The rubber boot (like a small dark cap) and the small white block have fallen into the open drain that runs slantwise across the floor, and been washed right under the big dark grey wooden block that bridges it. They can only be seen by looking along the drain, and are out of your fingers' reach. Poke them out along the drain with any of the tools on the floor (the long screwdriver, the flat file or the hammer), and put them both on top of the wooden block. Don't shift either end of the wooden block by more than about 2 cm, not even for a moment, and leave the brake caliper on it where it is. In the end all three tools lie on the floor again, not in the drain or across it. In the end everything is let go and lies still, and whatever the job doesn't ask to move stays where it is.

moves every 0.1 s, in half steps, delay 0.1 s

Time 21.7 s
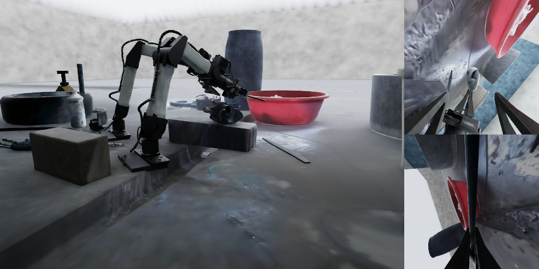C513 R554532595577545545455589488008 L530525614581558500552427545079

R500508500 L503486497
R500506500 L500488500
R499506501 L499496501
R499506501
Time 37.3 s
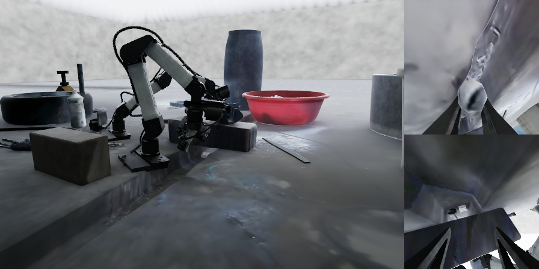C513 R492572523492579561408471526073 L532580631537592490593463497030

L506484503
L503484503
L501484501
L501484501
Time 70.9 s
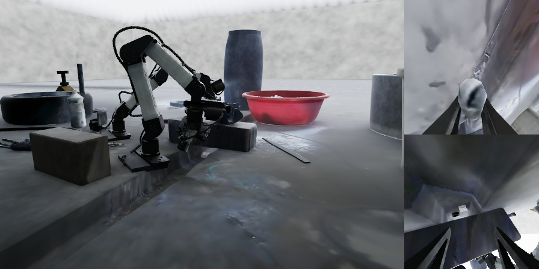C513 R492572523492579561408471526073 L528571645542591502591458501030

L509534537511498503490
L506544534510498507490
L506550531510498507490
L507554530509498508490
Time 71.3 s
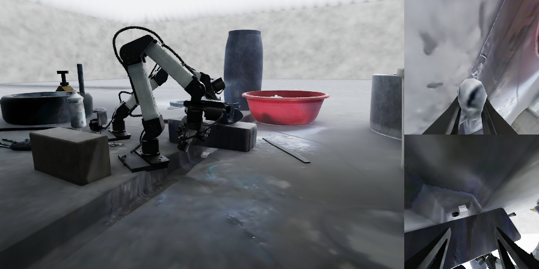C513 R492572523492579561408471526073 L529570646544590503590456500030

L503556528509498508490
L503554528509498508490
L503552525509498508490
L503550525507498507490
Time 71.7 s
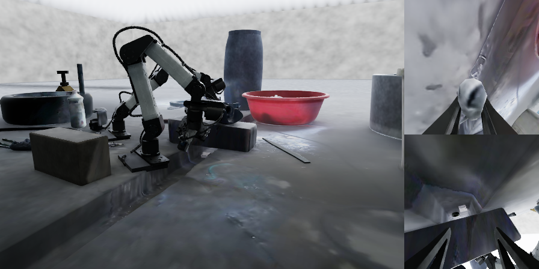C513 R492572523492579561408471526073 L530570647543590504590457499030

L503550525507498507490
L501546521504500507490
L500534517503500506490
L499516513
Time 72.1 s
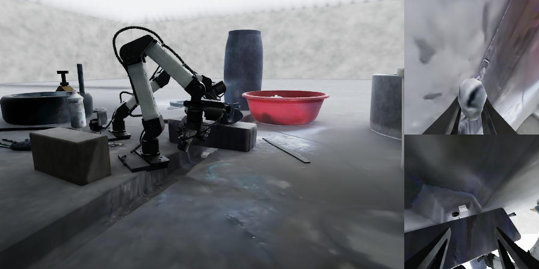C513 R492572523492579561408471526073 L530576648541591506591459498030

L497500511
L497500508
L497500508
L497502506
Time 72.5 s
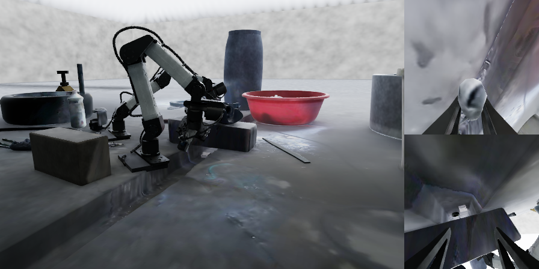C513 R492572523492579561408471526073 L530576649541591506591459498030

L497504503
L499504499
L497506497
L497506497
L497506497
L497506497
L497504497
L497504497
L497504497
L500496497500500500490
L501488496
L501488496
L501488496
L501490496
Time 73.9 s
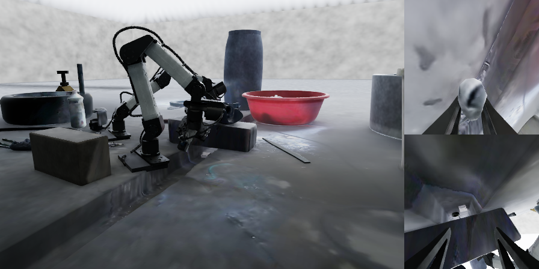C513 R492572523492579561408471526073 L530576650541591507591459498030

L500490494
L500490494
L500490494
L500490494
L499492493
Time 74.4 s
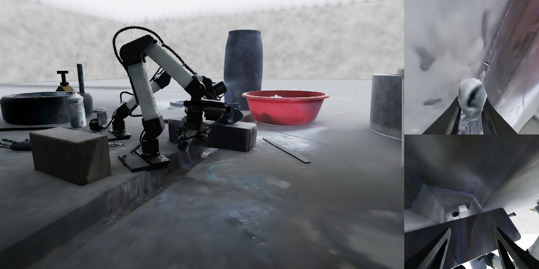C513 R492572523492579561408471526073 L531575651541591508591459498030

L499496493
L499496493
L500496494
L501496496
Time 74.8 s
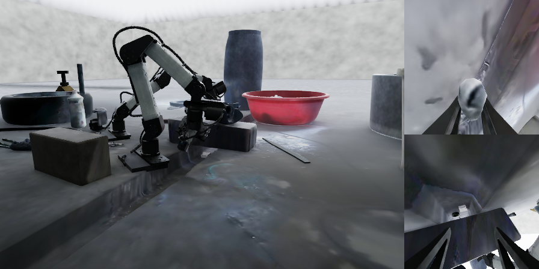C513 R492572523492579561408471526073 L530575651541591508591460498030

L501496499
L501496499
L501496499
L503496497
L501496499
L501496499
L501496499
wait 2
L507498490500502497490
L513498479501504496490
L517498469501506496490
L522498460501508496490
L524498456501510496490
L521498459501508496490
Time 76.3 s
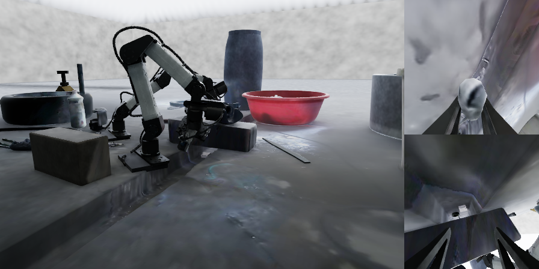C513 R492572523492579561408471526073 L532575647541591507591460496030

L520498463501508496490
L517498466501508496490
L517498466501508496490
L518498465501508496490
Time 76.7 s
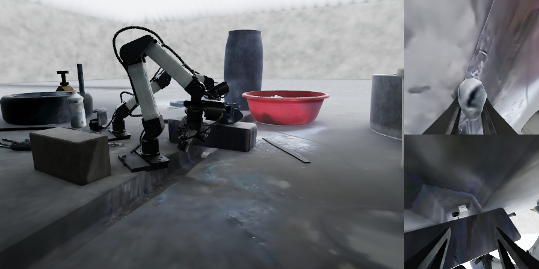C513 R492572523492579561408471526073 L534575641541591505591460492030

L518498462501508496490
L518498462501508496490
L518498462501508496490
L518498462501508496490
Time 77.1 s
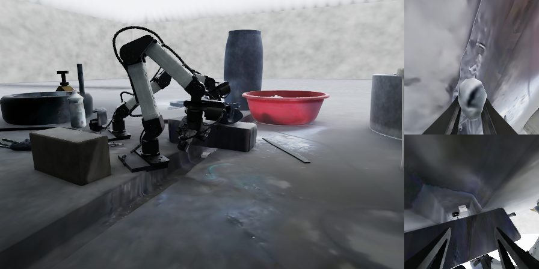C513 R492572523492579561408471526073 L535575636541591503591460489030

L515498462501508496490
L515498462501508496490
L515498462501508496490
L515498462501508496490
